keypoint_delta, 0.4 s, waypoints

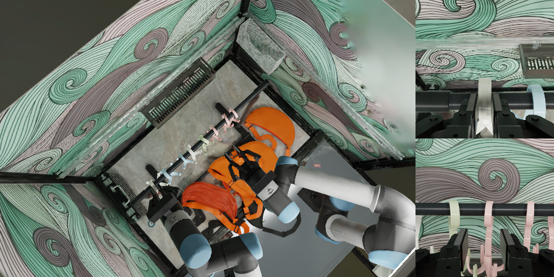R 85 969 111, -68 0 73, 73 -1 68, 30. L -172 929 -20, -50 68 54, 74 1 68, 12. Camera 1645, 0 99 17, 100 0 0

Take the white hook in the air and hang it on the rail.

R500500500503500503497500497 L502512496491500492509501509
